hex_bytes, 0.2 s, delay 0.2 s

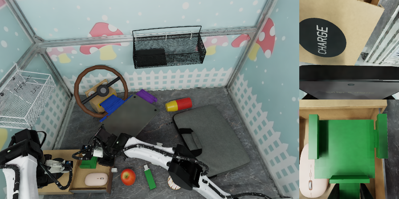R -261 773 271, -59 81 -3, -1 2 100, 22. L -459 677 173, -34 94 -8, 25 1 -97, 71. Camera 861, -3 77 64, 100 3 0

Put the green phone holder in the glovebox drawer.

7A68198A27F57E5801FFF800801804800800800AA2
